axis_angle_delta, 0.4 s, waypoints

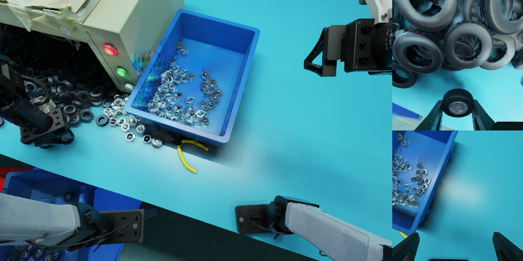R 275 -274 307, 47 2 -88, 1 -100 -2, 92. L 250 365 35, -8 -4 -100, 43 -90 0, 37. Camera 59 -7 554, 36 -4 -93, -5 -100 3

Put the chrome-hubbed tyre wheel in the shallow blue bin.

right position: 0.0 0.0 0.0; rotation: 0.07 -0.99 -0.11 0.1
left position: -8.2 7.1 3.9; rotation: 0.27 -0.43 0.86 9.1; gripper: 2.7
